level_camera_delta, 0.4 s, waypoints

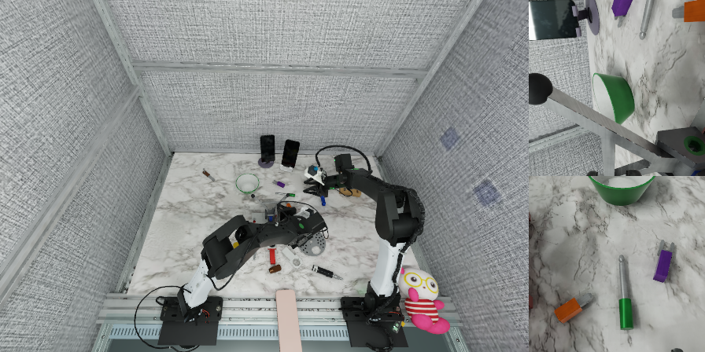R 203 782 553, -79 58 20, 22 -4 98, 40. L 78 776 441, -31 41 85, 3 90 -43, 16. Camera 882, 2 79 62, 100 -2 0

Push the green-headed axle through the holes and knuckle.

R507518499494503498501 L500500500500499500499
